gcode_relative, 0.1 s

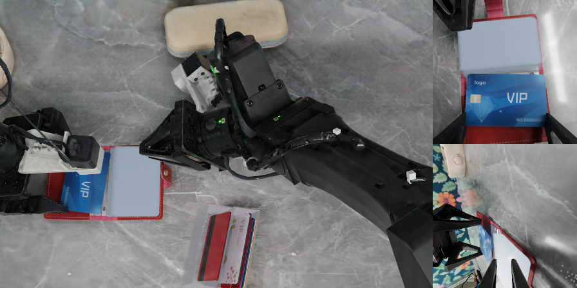R 419 69 30, 4 83 -55, -3 -55 -83, 18. L 389 187 27, -8 -50 -87, -99 16 0, 85. Camera 156 1 752, 34 -2 -94, -6 -100 0

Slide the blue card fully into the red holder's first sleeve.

T1 G91 G1 X-0.4 Y0.4 Z0.0 A0.0 B0.0 C0.0 S18.0
T2 G91 G1 X0.0 Y0.0 Z0.0 A0.0 B0.0 C0.0 S79.7
